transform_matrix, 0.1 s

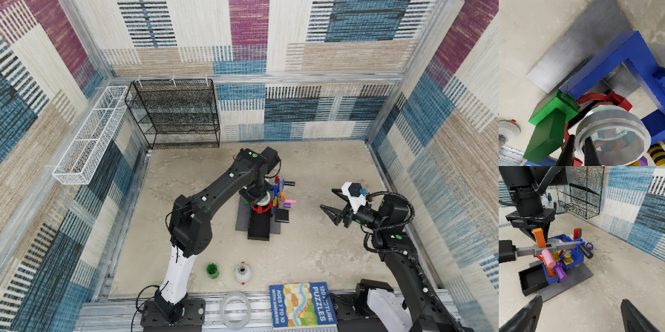R 280 -214 223, 66 73 -21, 74 -67 -1, 73. L 330 25 142, 6 -4 -100, 62 -78 7, 8. Camera -112 48 915, 62 0 -79, -3 -100 -2
right matrix: 0.143 0.741 0.656 0.280 0.148 -0.671 0.726 -0.214 0.979 -0.007 -0.206 0.223; gripper: 0.073
left matrix: 0.785 0.617 0.060 0.330 0.619 -0.784 -0.037 0.025 0.024 0.066 -0.998 0.142; gripper: 0.008

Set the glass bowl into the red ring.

right matrix: 0.144 0.741 0.656 0.280 0.148 -0.672 0.726 -0.214 0.979 -0.007 -0.206 0.223
left matrix: 0.796 0.605 0.031 0.318 0.605 -0.795 -0.036 0.029 0.003 0.047 -0.999 0.148; gripper: 0.000
